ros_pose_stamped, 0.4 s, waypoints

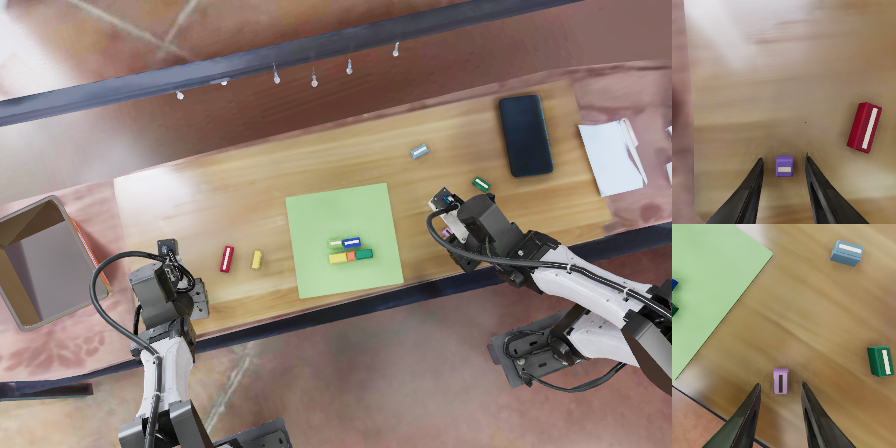R 251 -197 28, 44 20 -87, 42 -91 1, 38. L 333 296 14, 48 -11 -87, -22 -98 1, 40. Camera 79 91 1304, 20 -7 -98, -35 -94 0
right_pose: {position: {x: 0.2511, y: -0.1972, z: 0.0284}, orientation: {x: -0.945, y: -0.209, z: -0.245, w: 0.049}}
right_gripper: {position: 0.0379}
left_pose: {position: {x: 0.3329, y: 0.2961, z: 0.0144}, orientation: {x: 0.962, y: -0.105, z: 0.250, w: 0.030}}
left_gripper: {position: 0.0404}

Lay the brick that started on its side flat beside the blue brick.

right_pose: {position: {x: 0.2480, y: -0.1978, z: 0.0113}, orientation: {x: -0.945, y: -0.210, z: -0.245, w: 0.050}}
left_pose: {position: {x: 0.3238, y: 0.2982, z: 0.0027}, orientation: {x: 0.968, y: -0.102, z: 0.229, w: 0.028}}
left_gripper: {position: 0.0403}
